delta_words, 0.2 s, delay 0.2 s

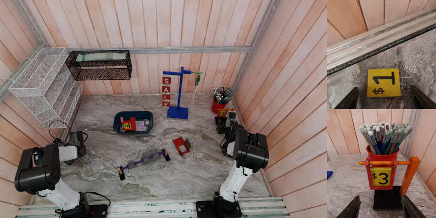R 361 791 570, 5 22 98, 100 0 -6, 60. L -532 873 397, -66 70 28, 38 -1 93, 75. Camera 893, 0 77 64, 100 0 0

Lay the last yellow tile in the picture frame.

R right 0 open 1 L down 6 near 1 tipnear 1 open 1
